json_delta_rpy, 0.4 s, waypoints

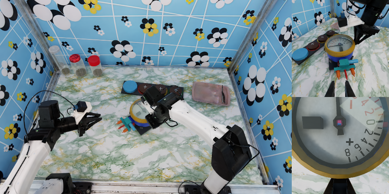R 287 -70 121, 20 15 -97, 61 -80 0, 16. L 254 172 215, 44 -84 -33, -89 -46 0, 15. Camera -93 -31 884, 56 1 -83, 2 -100 1

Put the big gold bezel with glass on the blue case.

{"right": {"position": {"x": -0.8, "y": -0.2, "z": -12.4}, "rotation": {"roll": 2.3, "pitch": -3.6, "yaw": -0.4}, "grip": 0.00}}
